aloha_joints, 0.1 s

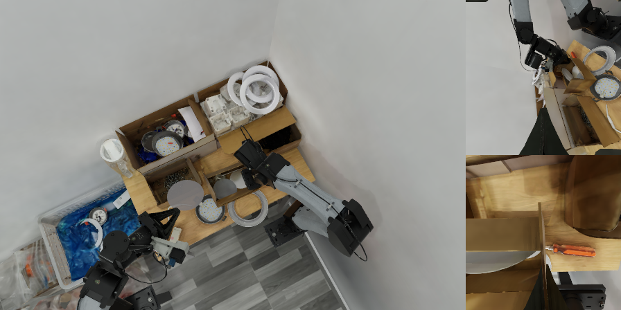R joints 20 63 43 -59 2 24, 187 -247 91, 19 3 -98, -7 -100 -4, 2. L joints -51 51 45 -10 21 79, 157 17 293, 28 -92 -27, -36 16 -92, 1. Camera -43 -59 1278, 27 -13 -96, -45 -89 -1
[-0.894, 0.897, 0.793, -0.182, 0.371, 1.371, 0.02, 0.352, 1.099, 0.758, -1.038, 0.037, 0.422, 0.02]

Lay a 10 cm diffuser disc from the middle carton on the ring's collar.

[-0.919, 0.840, 0.652, -0.080, 0.319, 1.531, 0.00, 0.345, 1.110, 0.756, -1.029, 0.053, 0.438, 0.00]
